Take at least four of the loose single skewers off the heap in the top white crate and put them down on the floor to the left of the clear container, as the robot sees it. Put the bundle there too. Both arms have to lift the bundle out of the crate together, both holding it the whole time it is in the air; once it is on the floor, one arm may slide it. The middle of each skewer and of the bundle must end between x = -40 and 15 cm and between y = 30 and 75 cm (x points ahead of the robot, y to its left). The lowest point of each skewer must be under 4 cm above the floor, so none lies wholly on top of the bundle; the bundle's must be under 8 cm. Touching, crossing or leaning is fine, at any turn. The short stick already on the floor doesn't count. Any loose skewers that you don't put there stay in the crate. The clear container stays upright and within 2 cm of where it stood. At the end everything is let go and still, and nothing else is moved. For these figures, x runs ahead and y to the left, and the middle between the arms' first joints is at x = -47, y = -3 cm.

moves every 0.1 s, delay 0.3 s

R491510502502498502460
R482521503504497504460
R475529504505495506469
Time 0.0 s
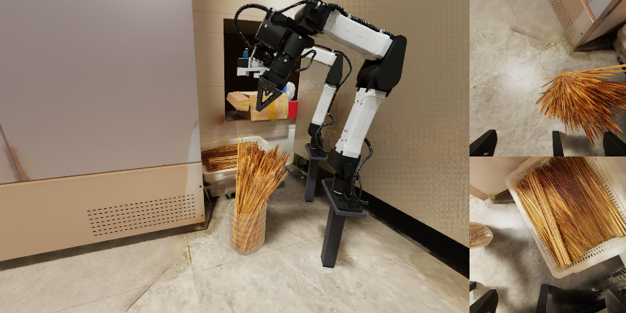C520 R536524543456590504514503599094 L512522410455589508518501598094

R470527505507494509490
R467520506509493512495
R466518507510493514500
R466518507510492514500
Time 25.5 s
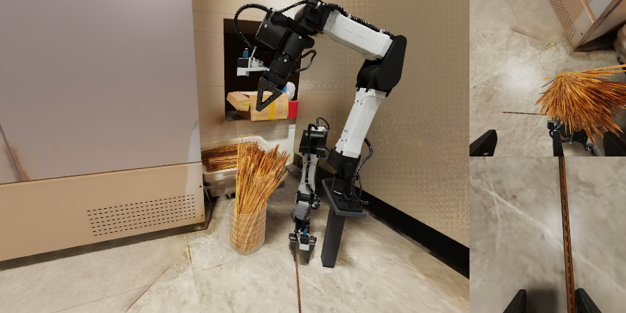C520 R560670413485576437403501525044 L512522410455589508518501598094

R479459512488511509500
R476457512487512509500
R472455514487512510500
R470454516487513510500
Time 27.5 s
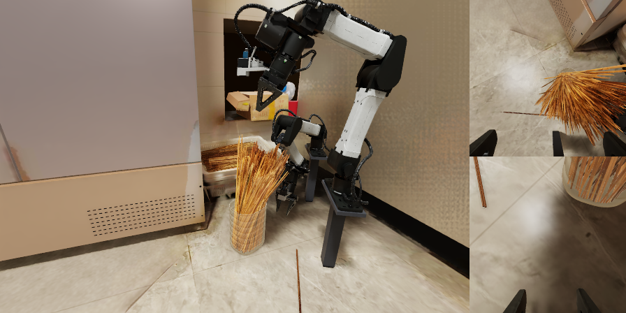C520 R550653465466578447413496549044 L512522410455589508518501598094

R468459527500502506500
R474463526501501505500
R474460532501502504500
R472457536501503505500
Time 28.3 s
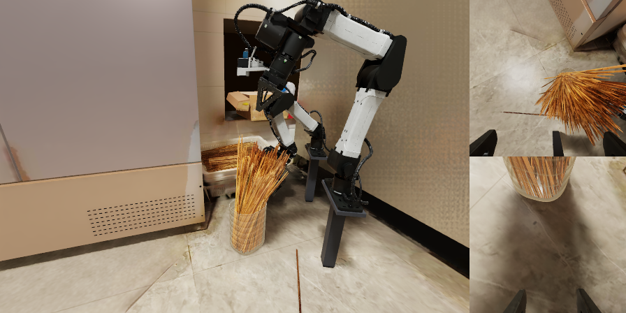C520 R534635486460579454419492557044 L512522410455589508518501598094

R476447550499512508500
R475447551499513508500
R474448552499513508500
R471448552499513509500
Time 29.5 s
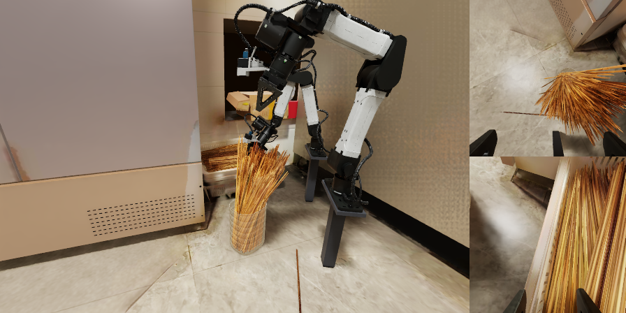C520 R515607528440575472446489583044 L512522410455589508518501598094

R483487533499505505500
R486495534498505503500
R481496544498506503500
R482490537499505504500
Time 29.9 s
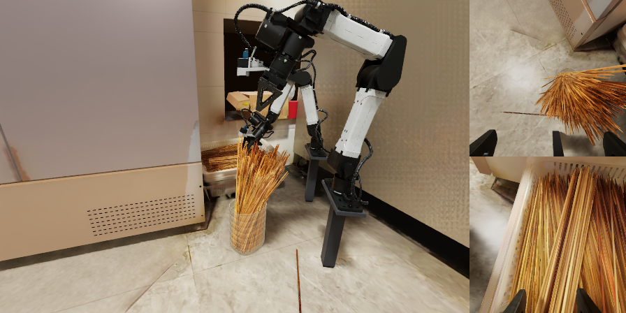C520 R508602540436573475453488587044 L512522410455589508518501598094

R482492535499504504500
R484495532498503504500
R484498535497504503500
R487496532498504503500
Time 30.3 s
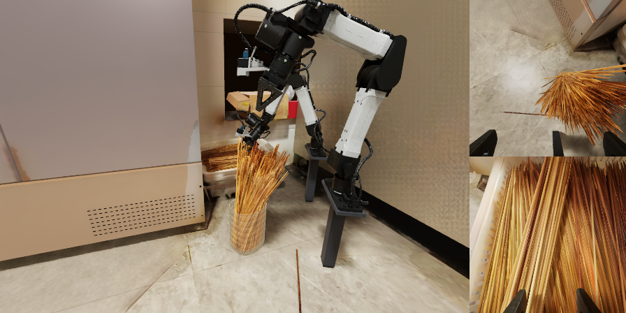C520 R504605550436573477458492590044 L512522410455589508518501598094

R488494526498502504500
R489494521498501504500
R490495519497501503500
R492494518498502503500
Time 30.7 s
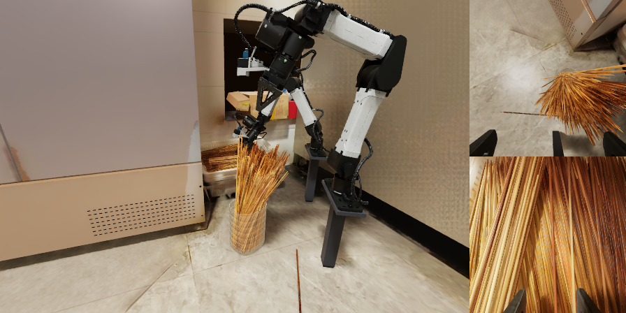C520 R501609559437574476461496592044 L512522410455589508518501598094

R492491516498501504500
R493490515499501504500
R493491515499501504500
R493491515499502504500
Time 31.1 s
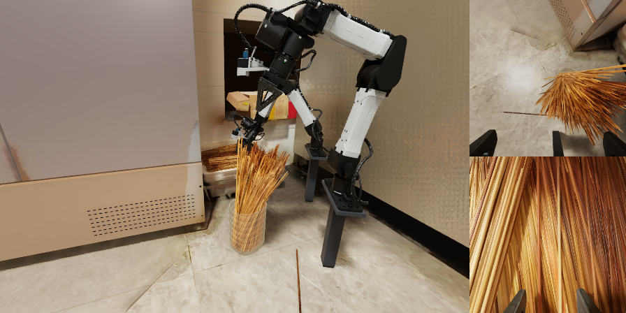C520 R499612562438573473462501592044 L512522410455589508518501598094

R493491515500502504500
R493489513500501504500
R494487512501501504500
R494485511501501505500
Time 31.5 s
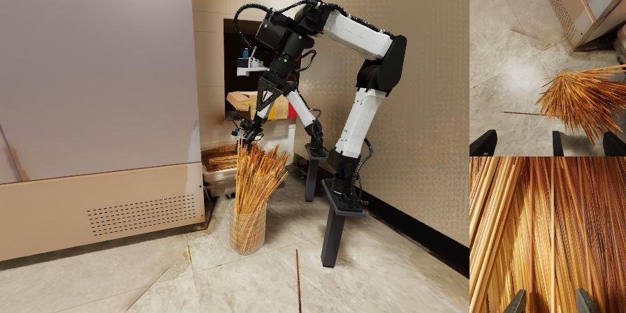C520 R499614564438573472462503592044 L512522410455589508518501598094

R495485510502501505500
R495485510502501505500
R495486510502501505500
R495486510502501505500
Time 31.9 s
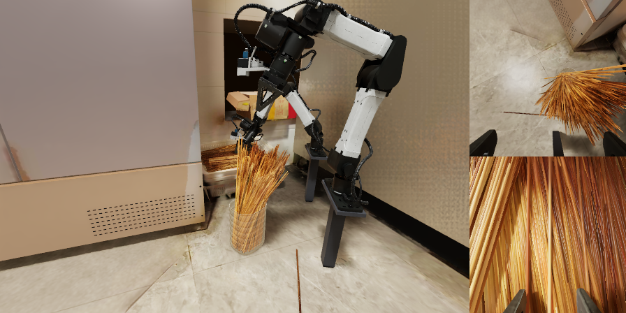C520 R498614564438573471462504592044 L512522410455589508518501598094

R495486510502501505500
R495486510502501505500
R495486510502501505500
R495486510502501504500
R494487508502501504500
R494487505502501504500
R494488504502500504500
R494488504502500503500
R494488504502500503500
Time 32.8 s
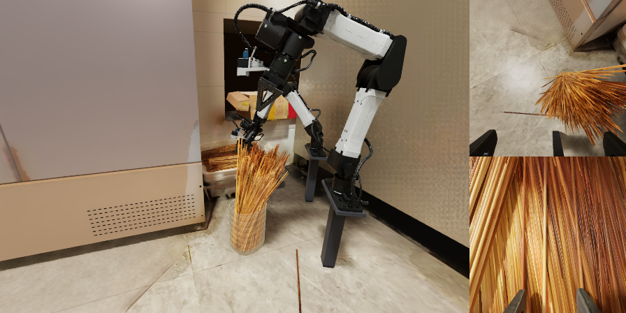C520 R499614566437573471463504593044 L512522410455589508518501598094

R494488504502500503500
R494488504502500503500
R495489504502500503500
R495489504502500503500
R495489504502500503500
R495489504502501503500
R495489504502501503500
R495489504502501503500
R495489504502501503500
R495489507502501503507
R495490511502500503507
R496494510502500503500
R496499507502500503500
R499506501
R498510499
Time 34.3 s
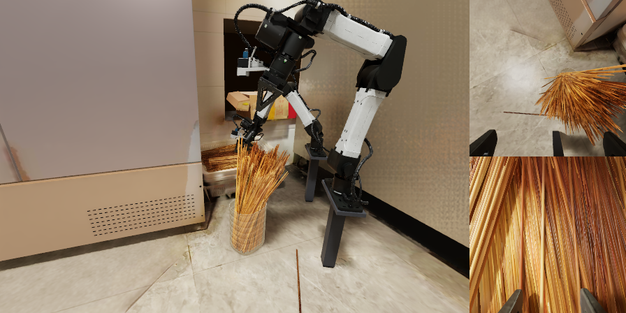C520 R498613568436572472463503593050 L512522410455589508518501598094

R499513499
R501515497
R502519496
R503521496
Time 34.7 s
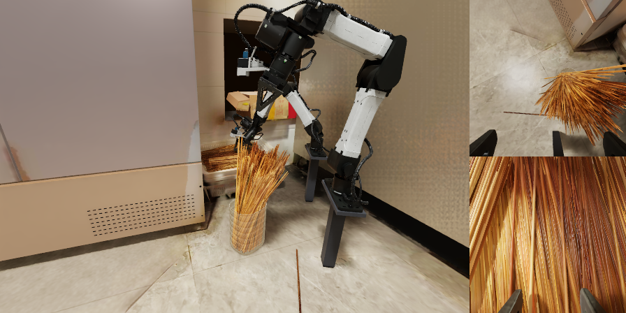C520 R497612569434571474463500593050 L512522410455589508518501598094

R504523495
R503520496
R503517496
R503514496
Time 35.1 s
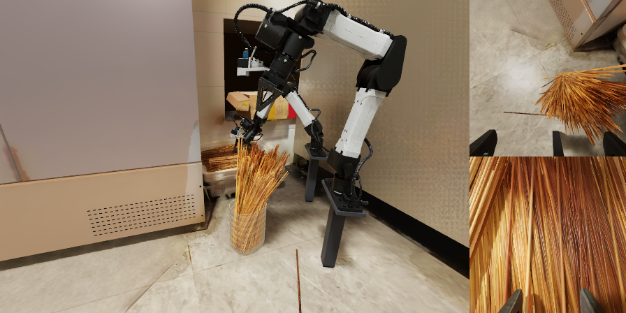C520 R497614569434570474463500593050 L512522410455589508518501598094

R503514496
R503514496
R503514496
R504514495
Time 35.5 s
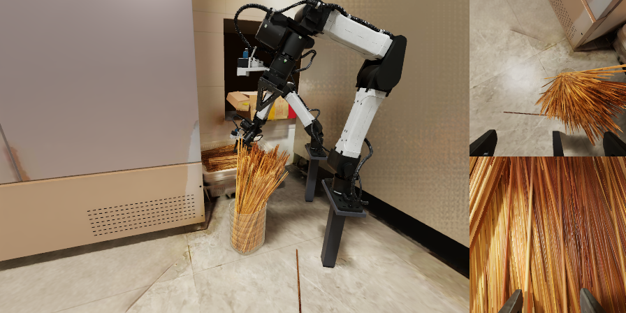C520 R497615569434570474463500593050 L512522410455589508518501598094

R504514495
R504514495
R504514495
R504514495
R504513495
R503509496
R504509496
R504509497
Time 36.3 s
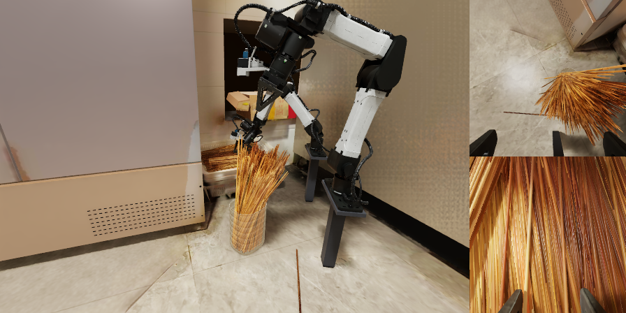C520 R496616569434570474463500593050 L512522410455589508518501598094

R504509497499500497460
R504509496499500497460
R504509497500500497473
R504509498500500497494
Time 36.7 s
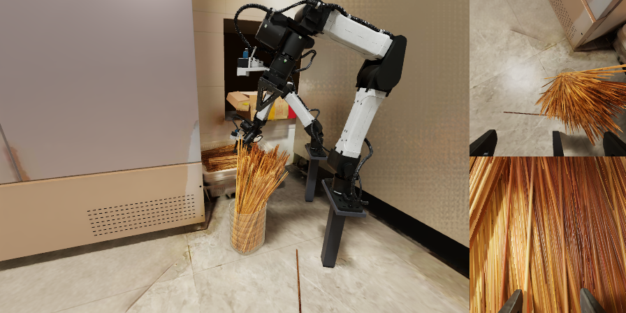C520 R496616569433570473463500593033 L512522410455589508518501598094

R504509498
R504509498
R504509498
R504509498500500497500
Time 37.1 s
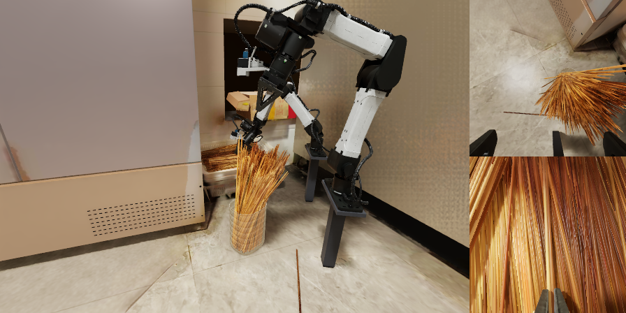C520 R496616569433569473463500593005 L512522410455589508518501598094

R504509498500500497506
R504509498500501497500
R504509499500501497500
R505509499500501497500
R505509499500501497500
R505509499500501497500
R505499498502501498500
R505488497505501499500
R508474494509501501500
R510460492512501502500
R509448490515501504500
R505442491517501507500
R506450490516501507500
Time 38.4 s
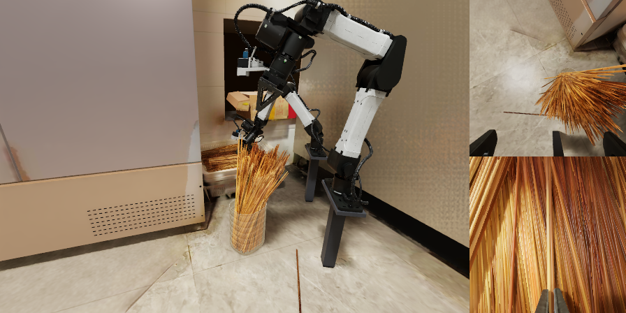C520 R500614566435571474463499593005 L512522410455589508518501598094

R508462490514501506500
R504475496510502504500
R501482501508502503500
R497485505507502503500
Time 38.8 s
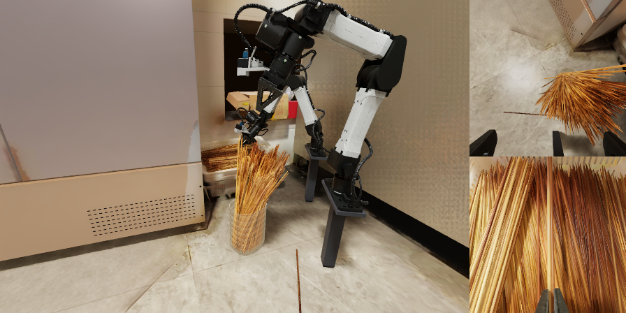C520 R503601561431570482462486591005 L512522410455589508518501598094

R497485504506502503500
R497485504506502503500
R497485503505501504500
R496485503505501504500
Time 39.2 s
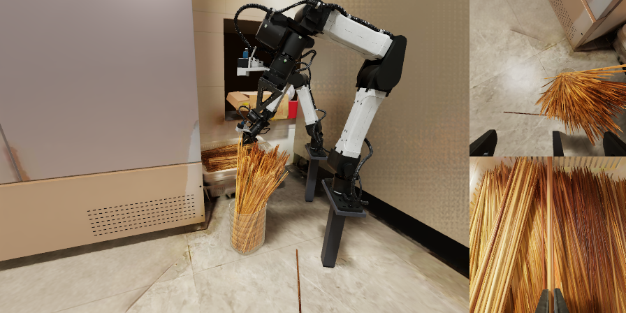C520 R504600560431571484462485591005 L512522410455589508518501598094

R496484502505501504500
R497485502505501503500
R497485502505501503500
R497485502505501503500
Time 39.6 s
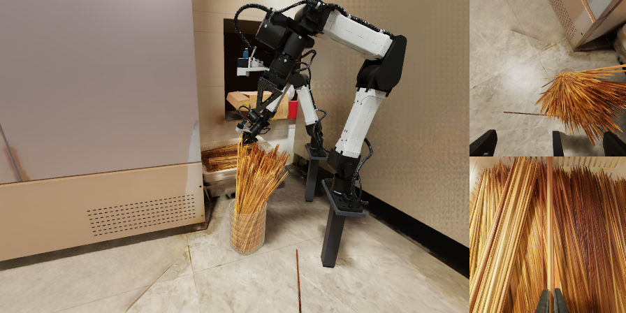C520 R504600561431571484462484591005 L512522410455589508518501598094

R497485502505501503500
R497485502505501503500
R497486502504501503500
R498491502503501502500
R499497502
hold
